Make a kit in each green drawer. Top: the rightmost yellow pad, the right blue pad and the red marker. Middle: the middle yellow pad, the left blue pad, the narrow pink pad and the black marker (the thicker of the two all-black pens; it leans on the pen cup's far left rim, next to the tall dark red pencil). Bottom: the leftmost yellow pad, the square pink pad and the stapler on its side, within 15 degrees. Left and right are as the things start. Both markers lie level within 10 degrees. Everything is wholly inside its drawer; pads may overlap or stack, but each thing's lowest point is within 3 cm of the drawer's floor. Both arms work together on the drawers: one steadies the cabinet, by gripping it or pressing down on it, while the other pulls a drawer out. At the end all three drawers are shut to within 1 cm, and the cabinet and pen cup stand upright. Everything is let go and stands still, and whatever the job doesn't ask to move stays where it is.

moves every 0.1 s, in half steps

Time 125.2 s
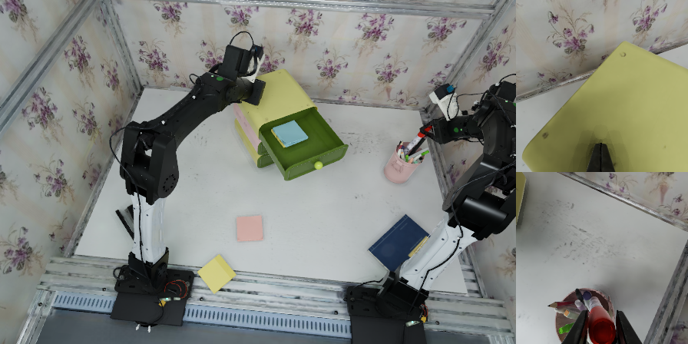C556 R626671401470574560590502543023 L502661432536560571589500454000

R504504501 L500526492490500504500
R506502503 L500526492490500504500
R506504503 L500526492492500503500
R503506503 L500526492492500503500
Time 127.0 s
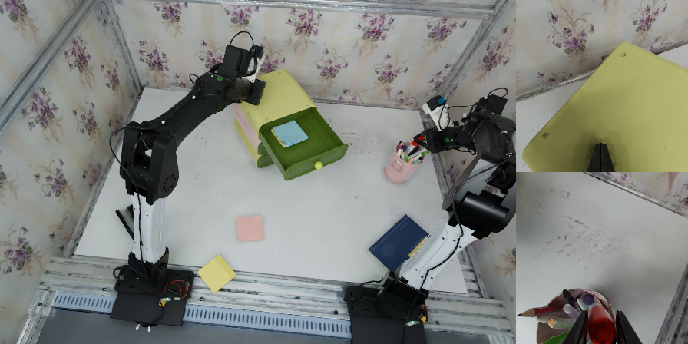C556 R626682402470574560590502544023 L502661432536560571589500454000

R499534499500500500500 L500526492490500504500
R497526497 L500526492490500504500
R499518499 L500526492492500503500
R499516499499500501514 L500526492492500503500
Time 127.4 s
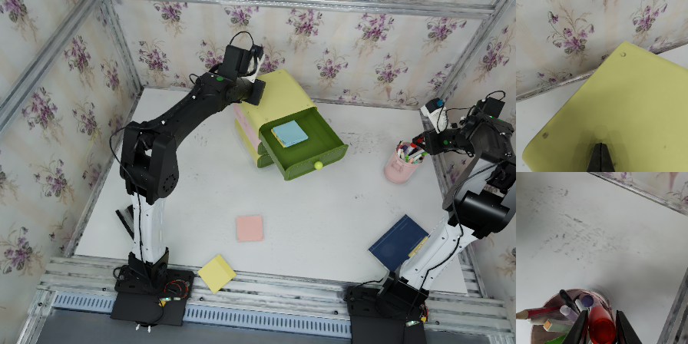C556 R626684402470574560590501544025 L502661432536560571589500454000

R499516499499500501508 L500526492490500504500
R497516497 L500526492490500504500
R497516497 L500526492490500504500
R497516494 L500526492490500504500
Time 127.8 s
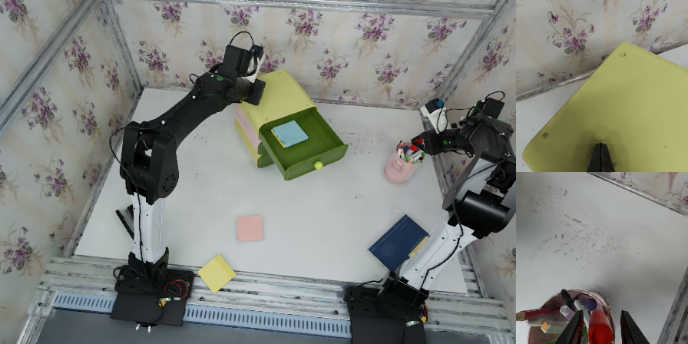C556 R626685402470574560590501544031 L502661432536560571589500454000

R497512494 L500526492492500503500
R497506497 L500526492490500504500
R490502493499486501500 L500526492490500504500
R484500487497472503500 L500526492490500504500
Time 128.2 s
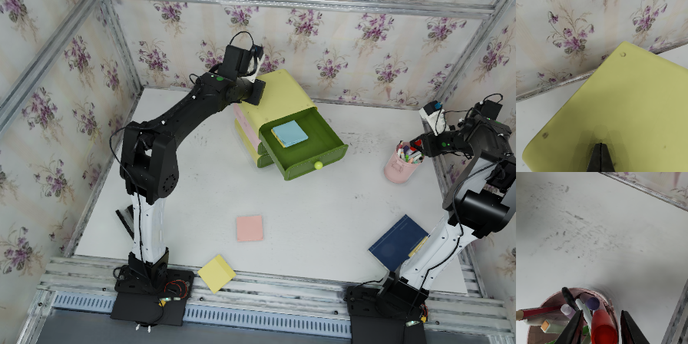C556 R625686401468574559589502546031 L502661432536560571589500454000

R484496487497466503500 L500526492492500503500
R486484492499464501500 L500526492490500504500
R494476497501468501500 L500526492490500504500
R501474504504472501500 L500526492490500504500
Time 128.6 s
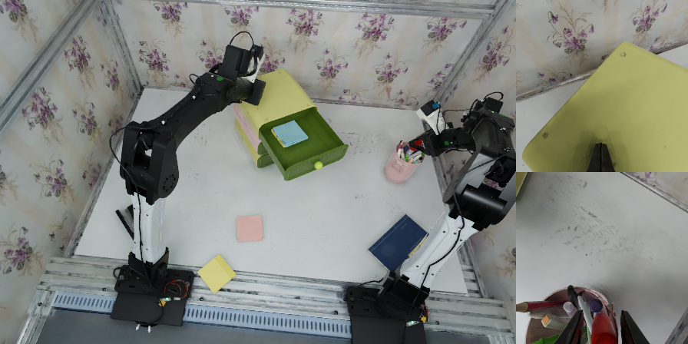C556 R625686403459574553580501560031 L502661432536560571589500454000

R497482500503482503500 L500526492490500504500
R493488493500488503500 L500526492490500504500
R489490489497494503500 L500526492490500504500
R493488493 L500526492490500504500
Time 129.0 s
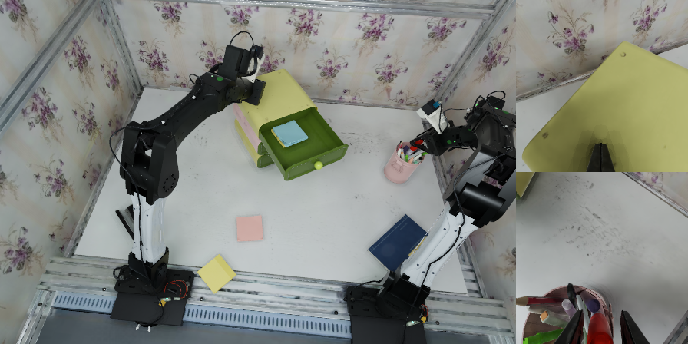C556 R625686403456574551577501564031 L502661432536560571589500454000

R496486496 L500526492490500504500
R497486497 L500526492490500504500
R496488499 L500526492490500504500
R496494499 L500526492490500504500
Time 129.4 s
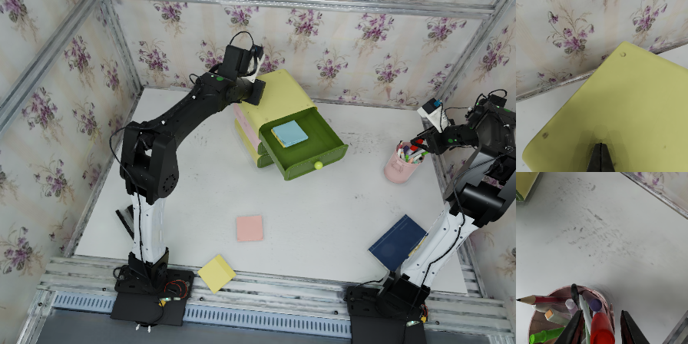C556 R625684403455574551576502565031 L502661432536560571589500454000

L500526492492500503500
L500526492490500504500
L500526492490500504500
L500526492490500504500
L500526492490500504500
R507500496 L500526492490500504500
R513502493 L500526492490500504500
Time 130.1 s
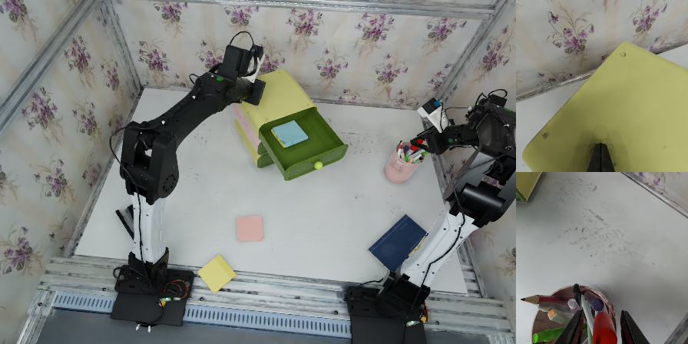C556 R625684402455574550576502565031 L502661432536560571589500454000

R510502493 L500526492490500504500
R507502496 L500526492490500504500
L500526492490500504500
L500526492490500504500
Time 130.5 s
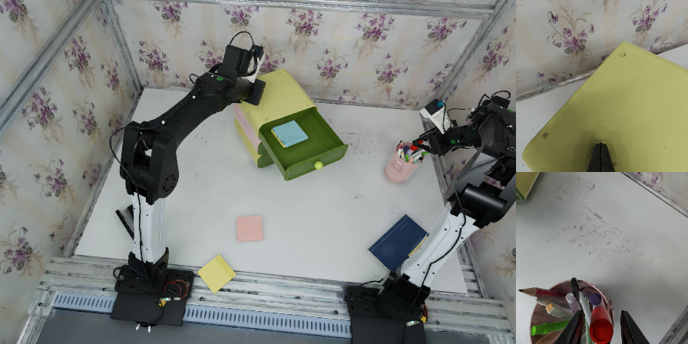C556 R626684402455574551577502564031 L502661432536560571589500454000

R500502500500500500495 L500526492490500504500
R500502500500500500495 L500526492492500503500
R500502500500500500494 L500526492492500503500
R500502500500500500494 L500526492490500504500
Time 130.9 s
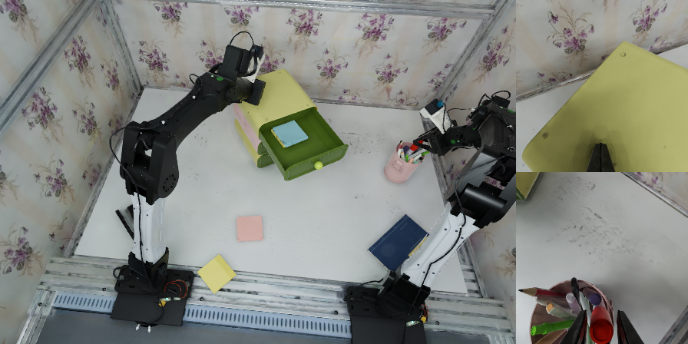C556 R626684401455574551577502564025 L502661432536560571589500454000

R500502500500500500494 L500526492490500504500
R500502500500500500494 L500526492490500504500
R500502500500500500494 L500526492490500504500
R500502500500500500494 L500526492492500503500
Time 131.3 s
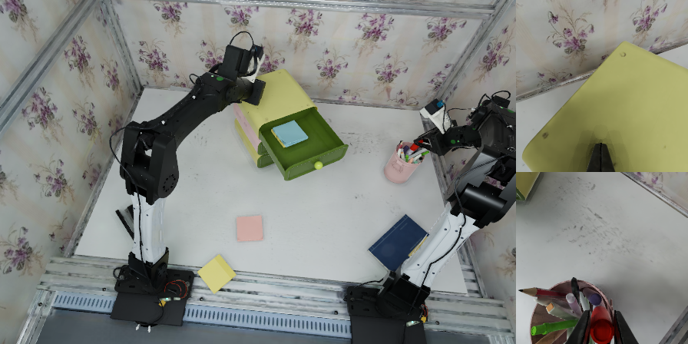C556 R626684402455574551577502564019 L502661432536560571589500454000

R500502500500500500495 L500526492492500503500
R500502500500500500507 L500526492490500504500
R500474492496508504500 L500526492490500504500
R500446483490516507500 L500526492490500504500
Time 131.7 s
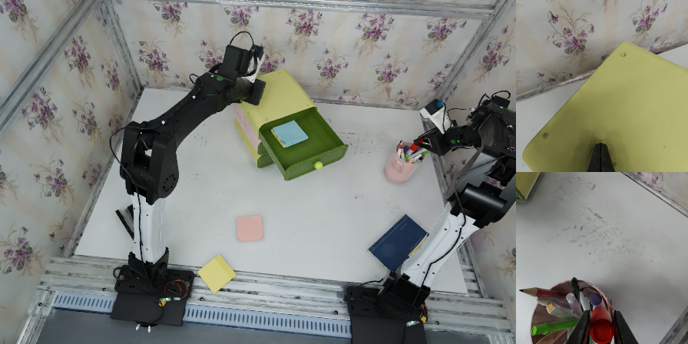C556 R626684401455574550577503564019 L502661432536560571589500454000

R504416487496518504500 L500526492492500503500
R511392494501520499500 L500526492490500504500
R508412491503514497500 L500526492490500504500
R504436487501510496500 L500526492490500504500
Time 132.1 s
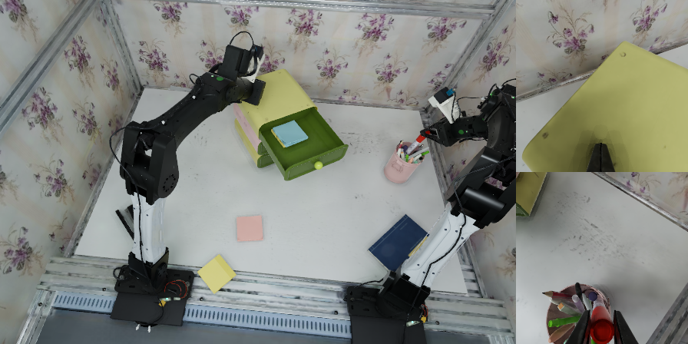C556 R627675402457573553580505559019 L502661432536560571589500454000

R501460484500508497500 L500526492490500504500
R501470487500506497500 L500526492490500504500
R503470489501506496500 L500526492492500503500
R503470489501506496500 L500526492490500504500
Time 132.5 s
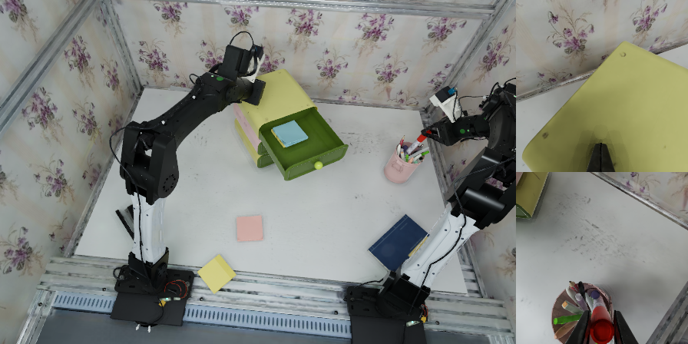C556 R627673401457573553581506558019 L502661432536560571589500454000

R503472491503504494500 L500526492490500504500
R503480494 L500526492490500504500
R501494499 L500526492490500504500
R503504500 L500526492492500503500
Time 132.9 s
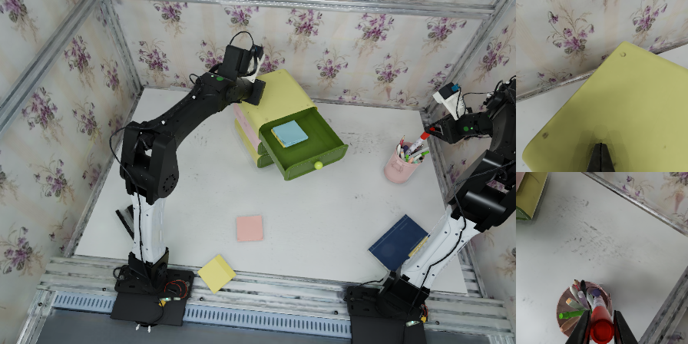C556 R627669400460573555582503557019 L502661432536560571589500454000

R501506501 L500526492492500503500
R501504501 L500526492490500504500
R500504503 L500526492490500504500
R499504501 L500526492490500504500
R501504501 L500526492490500504500
R499504501 L500526492490500504500
R499504501 L500526492490500504500
R500504503 L500526492490500504500
R501504501 L500526492490500504500
R497472492493512507500 L500526492490500504500
R493438482487524513500 L500526492490500504500
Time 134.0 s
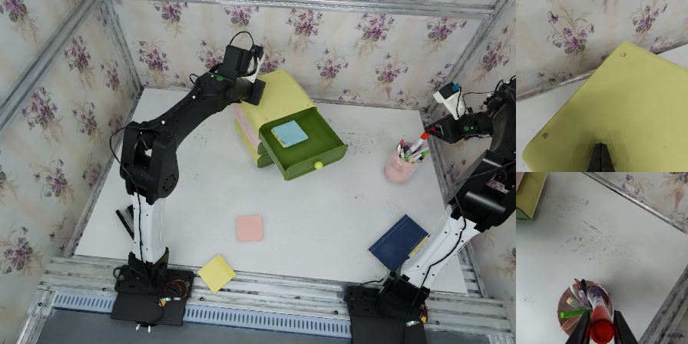C556 R627667400460574555584505555019 L502661432536560571589500454000

R489394489502518510500 L500526492490500504500
R487366496516510504500 L500526492492500503500
R455372487527484495500 L500526492490500504500
R422386477535462490500 L500526492490500504500
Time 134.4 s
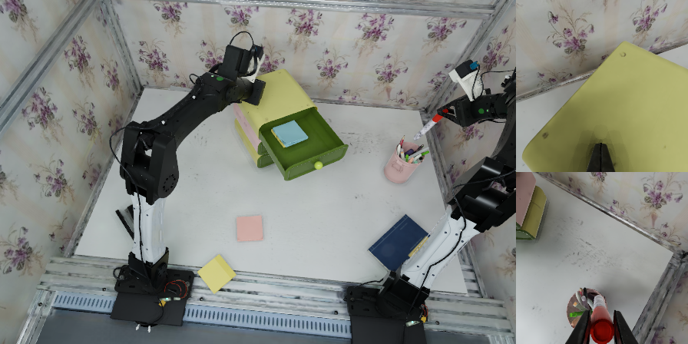C556 R627649400464569562586498552019 L502661432536560571589500454000

R378424454534436485500 L500526492490500504500
R344442440536418477500 L500526492492500503500
R324454432538408473500 L500526492490500504500
R325456430541406470500 L500526492490500504500
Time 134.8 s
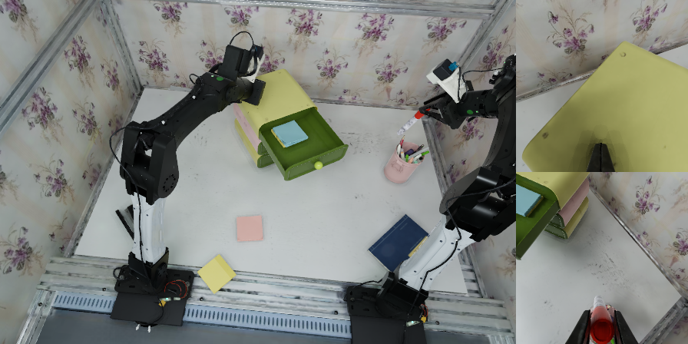C556 R605640392449565556560480577019 L502661432536560571589500454000

R334456436545406468500 L500526492490500504500
R338462437545406468500 L500526492490500504500
R342472439543406467500 L500526492490500504500
R344480440543406467500 L500526492492500503500
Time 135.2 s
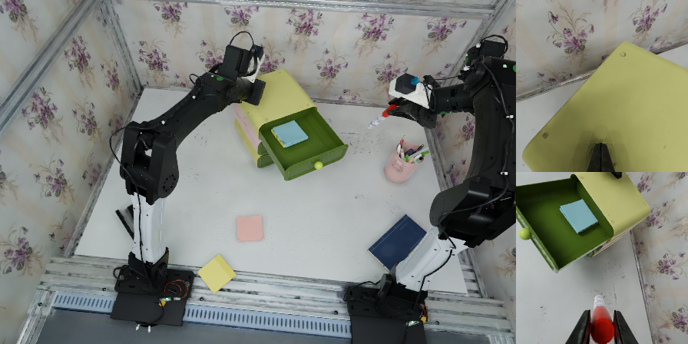C556 R579635385436565542514455589019 L502661432536560571589500454000

R355500443535416464500 L500526492490500504500
R365514444529426461500 L500526492490500504500
R392540459512450456500 L500526492490500504500
R415562479495472453500 L500526492490500504500
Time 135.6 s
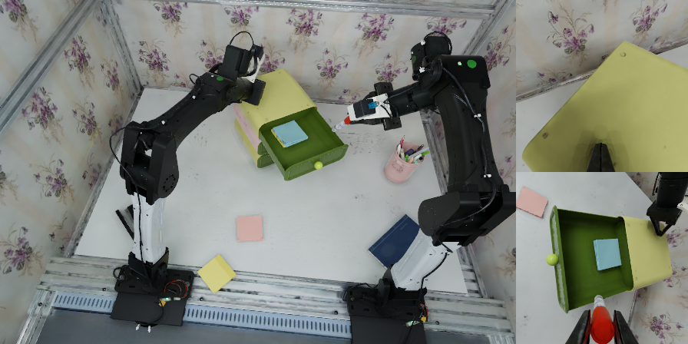C556 R555636377435572525471447580019 L502661432536560571589500454000

R439574505487492456500 L500526492492500503500
R454578525481502462500 L500526492492500503500
R462570530480508475500 L500526492490500504500
R462556522483508486500 L500526492490500504500
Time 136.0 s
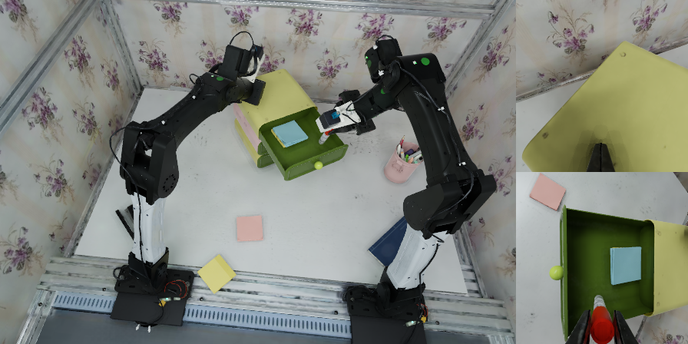C556 R545647379447583515460459582019 L502661432536560571589500454000

R453542505484506493500 L500526492490500504500
R441534495483502497500 L500526492490500504500
R432544495480500497500 L500526492490500504500
R428554502475500498500 L500526492490500504500
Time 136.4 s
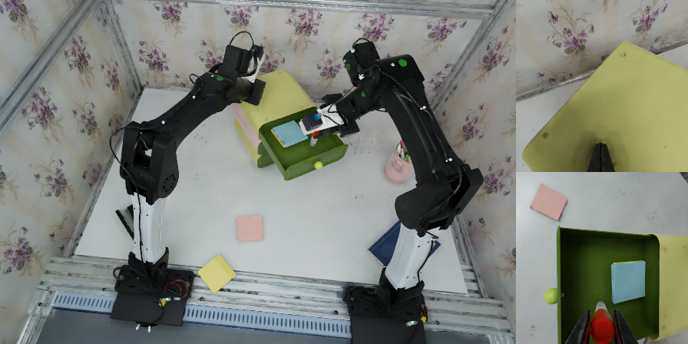C556 R536649378447584511459463583019 L502661432536560571589500454000

R431566508472500498500 L500526492490500504500
R437576511470500496500 L500526492490500504500
R445588508469502495500 L500526492492500503500
R455598506466502492500 L500526492490500504500
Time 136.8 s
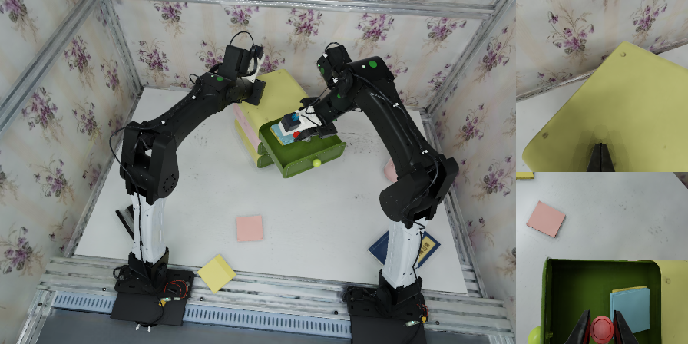C556 R525654379445584504457467584019 L502661432536560571589500454000

R465604505463504489500 L500526492490500504500
R472606500462504491500 L500526492490500504500
R480596495462504491500 L500526492490500504500
R486582492463504492500 L500526492490500504500
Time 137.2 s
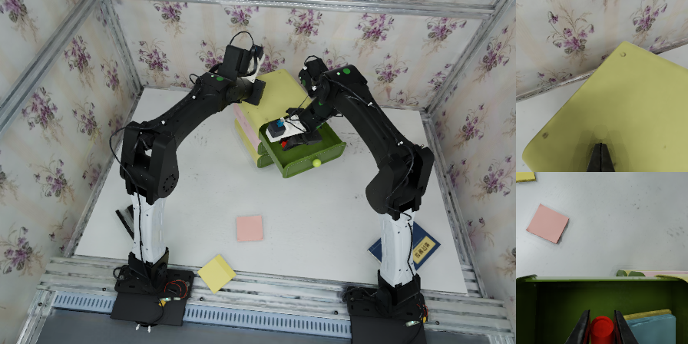C556 R519668381448585493455480587019 L502661432536560571589500454000

R489576492466502492500 L500526492490500504500
R489570492467502493500 L500526492490500504500
R493550487474502495500 L500526492490500504500
R498534484479502496500 L500526492490500504500
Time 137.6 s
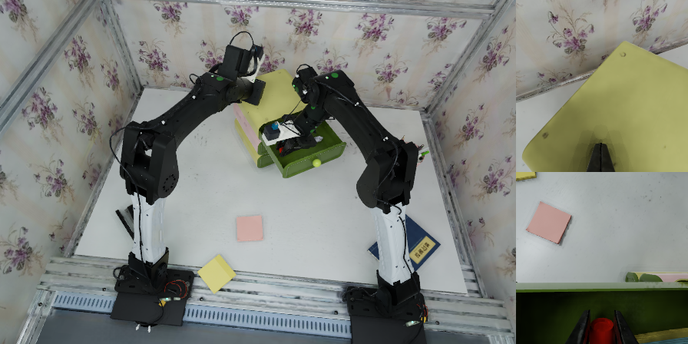C556 R518676383450586486455488589019 L502661432536560571589500454000

R500520483483502497514 L500526492492500503500
R500516483484502499514 L500526492490500504500
R497516486486500500509 L500526492490500504500
R497514489489500500500 L500526492490500504500
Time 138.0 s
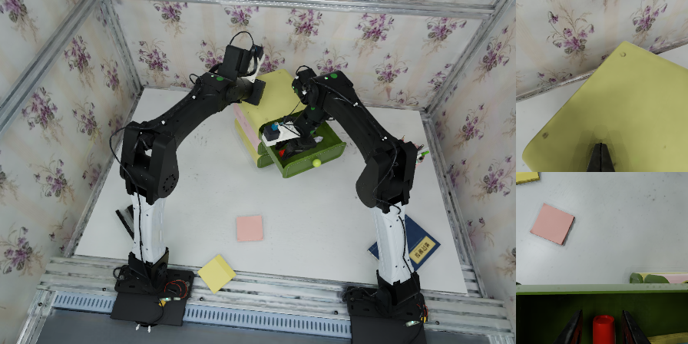C556 R518677382451585483456492589032 L502661432536560571589500454000

R498514490490500499500 L500526492492500503500
R498506493 L500526492492500503500
R500504497 L500526492490500504500
L500526492490500504500
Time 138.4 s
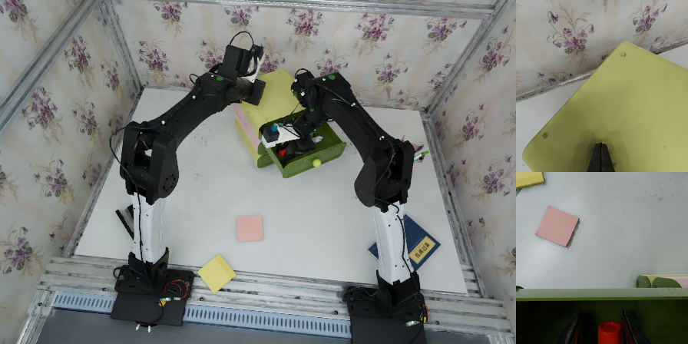C556 R518678381451585480456495590032 L502661432536560571589500454000

L500526492492500503500
R499496501 L500526492490500504500
R499496501 L500526492490500504500
L500526492492500503500
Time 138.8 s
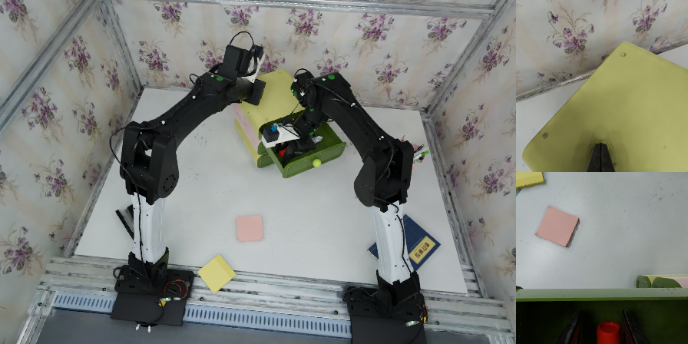C556 R518678381451585480456496590032 L502661432536560571589500454000

L500526492490500504500
L500526492490500504500
L500526492490500504500
L500526492490500504500
L500526492490500504500
L500526492490500504500
L500526492492500503500
R517464508506500506500 L500526492490500504500
R534428516507498510500 L500526492490500504500
R537390548529504534500 L500526492490500504500
R536376572543510556500 L500526492492500503500
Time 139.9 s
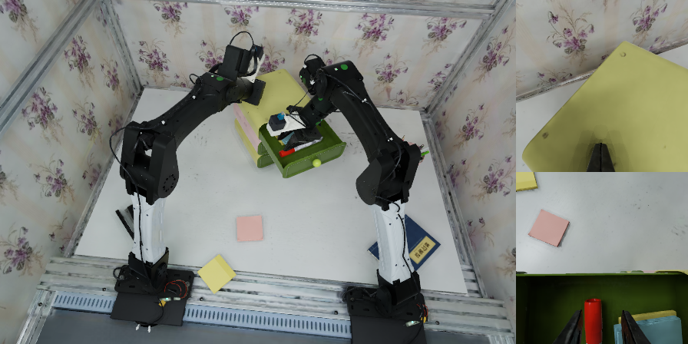C556 R521667385443582489459483590032 L502661432536560571589500454000

R551396530529538556500 L500526492490500504500
R556392488521560553500 L500526492490500504500
R559396445512582548505 L500526492490500504500
R554396438511596547505 L500526492490500504500
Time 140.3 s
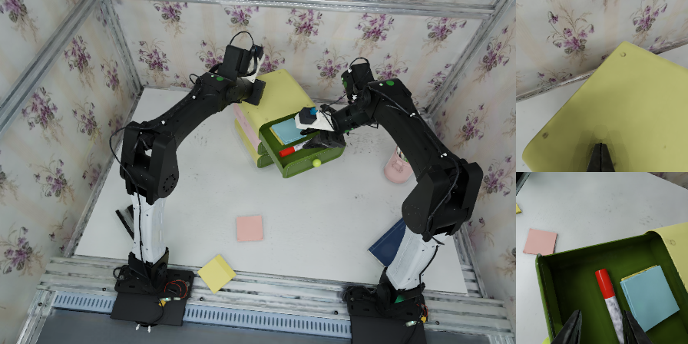C556 R533660381430571508487477596034 L502661432536560571589500454000

R557426444505606547506 L500526492490500504500
R564452457499614544500 L500526492492500503500
R568474476498618545505 L500526492490500504500
R571482491502622547500 L500526492490500504500
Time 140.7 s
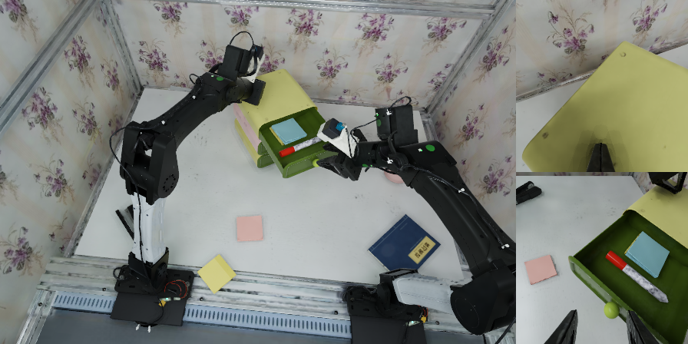C556 R543655363434559546545482587042 L502661432536560571589500454000

R552500506504616548500 L500526492492500503500
R540512519505610549500 L500526492490500504500
R522536535502590538500 L500526492490500504500
R512552542498574528500 L500526492490500504500
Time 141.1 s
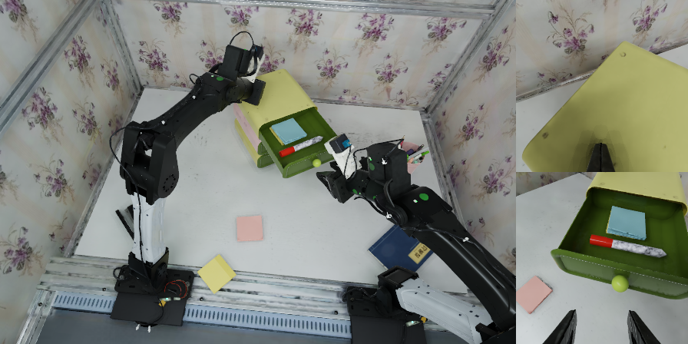C556 R545664358451554568579495561043 L502661432536560571589500454000

R513524544505554521500 L500526492492500503500
R516496538510538515500 L500526492490500504500
R519472532516526513500 L500526492490500504500
R512468525517516511500 L500526492490500504500
